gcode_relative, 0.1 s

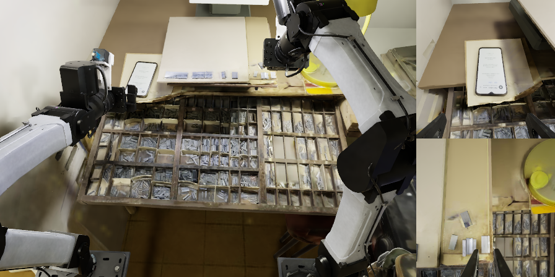R 454 -174 286, 56 0 -83, -1 -100 0, 19. L 414 249 219, 87 -6 -49, -8 -100 -2, 94. Camera -104 -12 736, 58 1 -82, 3 -100 1

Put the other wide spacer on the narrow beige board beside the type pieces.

T1 G91 G1 X-8.3 Y-2.1 Z6.6 A0.0 B0.0 C0.0 S17.7
T2 G91 G1 X0.2 Y0.3 Z0.3 A0.0 B0.0 C0.0 S94.3
